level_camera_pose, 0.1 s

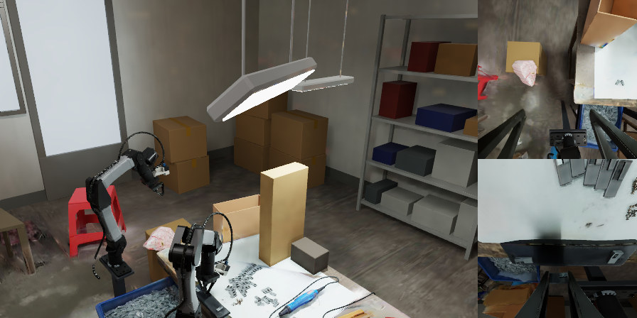R -140 1035 1219, -9 99 -7, 64 0 -76, 27. L -417 793 1673, 34 89 30, 65 1 -76, 93. Camera 1089, 0 35 94, 100 0 0
R465759555491599493564500424027 L396698668534589530565501424093

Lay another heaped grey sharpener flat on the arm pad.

R467758555506600506561501421023
